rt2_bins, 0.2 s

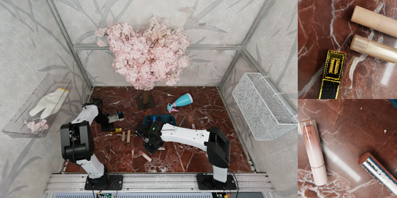R 160 40 98, 4 5 -100, 69 -72 -1, 38. L 298 294 84, 3 -33 -94, -94 -34 9, 39. Camera -117 60 889, 63 0 -77, 0 -100 0

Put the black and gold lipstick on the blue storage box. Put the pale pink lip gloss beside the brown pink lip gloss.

0 126 137 128 127 130 133 153 131 136 126 123 123 123 148
